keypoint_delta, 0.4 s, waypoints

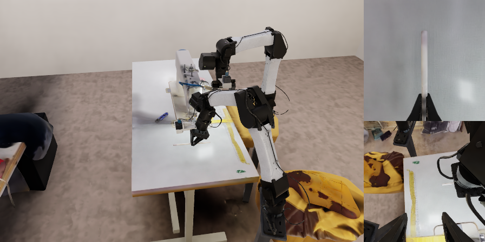R 190 664 1011, 8 76 -64, -100 6 -5, 54. L 52 827 911, -33 94 -12, -15 7 99, 7. Camera 885, 0 61 79, 100 0 0

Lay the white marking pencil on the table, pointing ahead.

R500500500505500500496500500 L502539504503500509500504523
